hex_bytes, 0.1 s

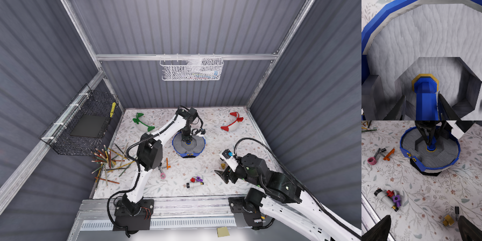R 204 617 217, -54 65 53, 70 0 71, 89. L 44 698 417, 16 99 1, 3 0 -100, 39. Camera 792, -1 77 64, 100 1 0

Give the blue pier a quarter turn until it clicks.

8008008008008008000007F880080A800800800947
